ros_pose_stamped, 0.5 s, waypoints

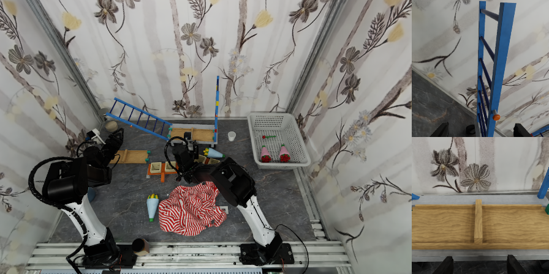R 486 10 101, 97 -7 -24, -7 -100 0, 44. L 493 349 173, 96 -26 7, -20 -53 83, 58. Camera -123 -67 891, 63 0 -77, -1 -100 0
right_pose: {position: {x: 0.4864, y: 0.0105, z: 0.1011}, orientation: {x: 0.788, y: -0.027, z: 0.615, w: 0.021}}
right_gripper: {position: 0.0436}
left_pose: {position: {x: 0.4926, y: 0.3488, z: 0.1729}, orientation: {x: 0.639, y: 0.238, z: 0.595, w: 0.425}}
left_gripper: {position: 0.0580}

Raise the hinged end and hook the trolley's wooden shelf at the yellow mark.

right_pose: {position: {x: 0.4857, y: 0.0136, z: 0.1020}, orientation: {x: 0.789, y: -0.022, z: 0.614, w: 0.022}}
left_pose: {position: {x: 0.4910, y: 0.3463, z: 0.1851}, orientation: {x: 0.637, y: 0.229, z: 0.603, w: 0.422}}
left_gripper: {position: 0.0575}
